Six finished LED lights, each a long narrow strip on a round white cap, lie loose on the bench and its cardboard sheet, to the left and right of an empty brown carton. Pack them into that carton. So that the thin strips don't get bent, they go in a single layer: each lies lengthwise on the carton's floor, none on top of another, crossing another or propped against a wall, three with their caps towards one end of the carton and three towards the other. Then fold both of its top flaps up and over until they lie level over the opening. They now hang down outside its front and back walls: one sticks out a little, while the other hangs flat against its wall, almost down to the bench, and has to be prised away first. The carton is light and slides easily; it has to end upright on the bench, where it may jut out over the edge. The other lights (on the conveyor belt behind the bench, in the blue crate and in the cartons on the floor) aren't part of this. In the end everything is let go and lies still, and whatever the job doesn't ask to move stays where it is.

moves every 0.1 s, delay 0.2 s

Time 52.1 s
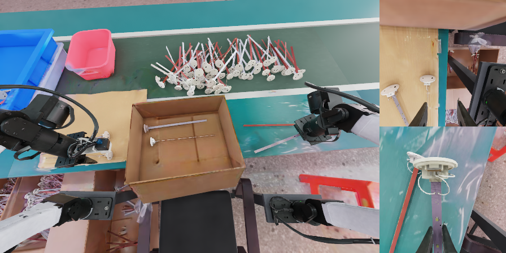C568 R615638297534593513533501406010 L415622271519598492511490401035

L459511507506505504500
L471507504505506504500
L471507504504507504500
L469509505504506504500
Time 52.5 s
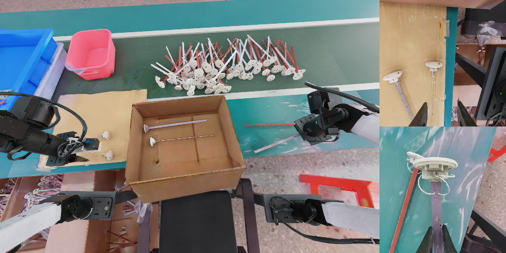C568 R615638297534593513533501406010 L405625273518598496511494401035

L465510505503505504500
L471508502502506504500
L480511501502506503500
L488513500501505503500
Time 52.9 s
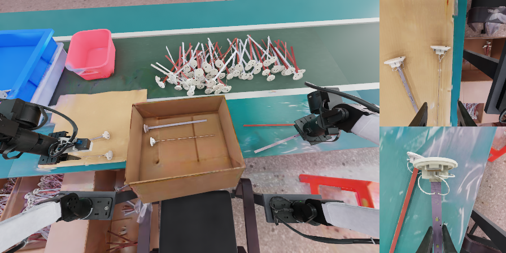C568 R615638297534593513533501406010 L395628276517599500510498400035

L492514499500504502500
L494512499500503502500
L494510499
L495508499
